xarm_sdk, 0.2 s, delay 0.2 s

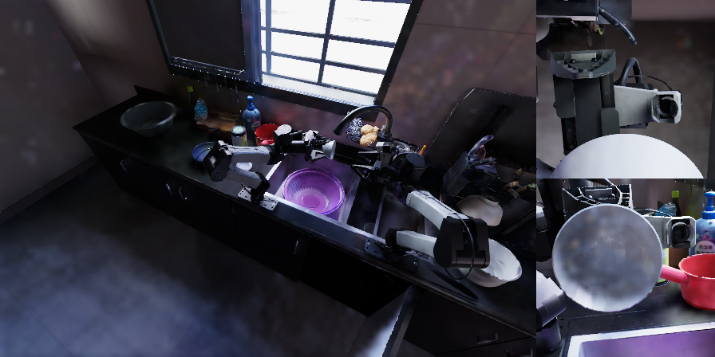R 169 -63 482, 7 100 3, 100 -7 -6, 92. L 173 66 497, 27 -95 14, 0 14 99, 66. Camera -573 -56 1068, 61 33 -73, 47 -88 -1
right.set_servo_cartesian([168.8, -62.8, 481.7, -61.2, -86.2, -32.7])
right.set_gripper_position(846)
left.set_servo_cartesian([172.6, 65.6, 497.3, 82.1, 2.1, 15.6])
left.set_gripper_position(611)

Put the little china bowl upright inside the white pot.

right.set_servo_cartesian([167.0, -31.4, 496.1, -16.6, -86.2, -73.8])
right.set_gripper_position(847)
left.set_servo_cartesian([169.6, 62.4, 495.9, 82.3, 2.3, 14.9])
left.set_gripper_position(553)
